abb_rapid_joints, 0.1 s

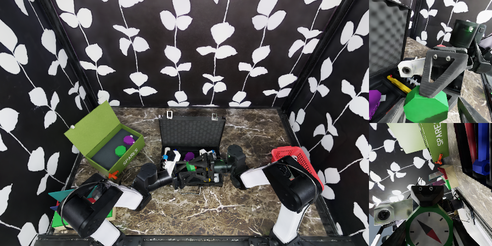R joints 30 106 37 59 -63 103, 265 13 143, -2 100 -7, -37 -8 -93, 50. L joints -35 90 19 65 30 -16, 260 25 149, 42 -90 -10, -84 -43 34, 65. Camera -114 51 893, 64 -1 -77, 0 -100 1
T_ROB_R: MoveAbsJ [30.4,106.1,37.2,59.4,-62.8,103.2], vmax, fine, tool0;
T_ROB_R: g_MoveTo 50.4;
T_ROB_L: MoveAbsJ [-34.9,90.3,18.8,65.3,29.7,-15.9], vmax, fine, tool0;
T_ROB_L: g_MoveTo 65.0;

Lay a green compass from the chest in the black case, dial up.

T_ROB_R: MoveAbsJ [28.8,105.3,36.0,61.3,-65.6,103.5], vmax, fine, tool0;
T_ROB_R: g_MoveTo 9.7;
T_ROB_L: MoveAbsJ [-29.8,81.5,13.4,61.4,35.3,-15.2], vmax, fine, tool0;
T_ROB_L: g_MoveTo 66.0;
